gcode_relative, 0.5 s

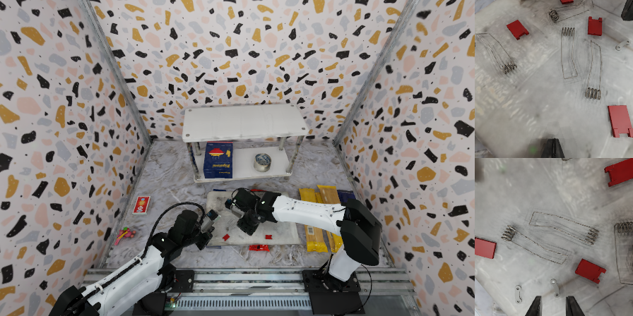R 189 14 85, 15 25 -96, 84 -54 -1, 21. L 179 147 59, 47 -55 -69, -76 -65 1, 0. Camera -127 57 864, 65 -2 -76, -1 -100 1

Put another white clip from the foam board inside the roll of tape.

T1 G91 G1 X-4.9 Y-6.5 Z-37.5 A-4.9 B3.6 C1.7 S22.0
T2 G91 G1 X0.6 Y0.0 Z-0.1
